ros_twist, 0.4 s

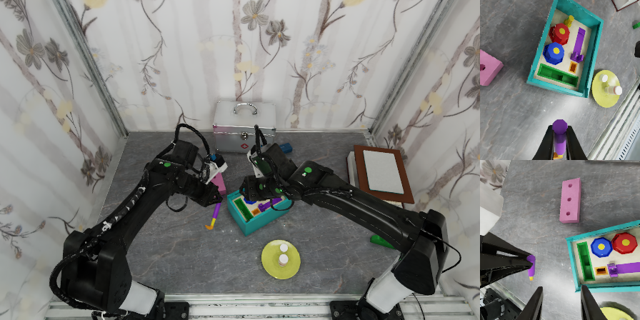R 288 31 229, 40 48 -78, 31 -87 -38, 39. L 287 124 183, 15 -58 -80, -65 -67 36, 14. Camera -127 59 881, 63 -1 -78, -1 -100 0

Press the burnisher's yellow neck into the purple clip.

right_twist: {linear: {x: -0.007, y: 0.004, z: 0.007}, angular: {x: 0.02, y: 0.00, z: 0.03}}
right_gripper: {position: 0.040}
left_twist: {linear: {x: 0.051, y: -0.029, z: 0.075}, angular: {x: -0.52, y: 0.43, z: 0.38}}
left_gripper: {position: 0.000}
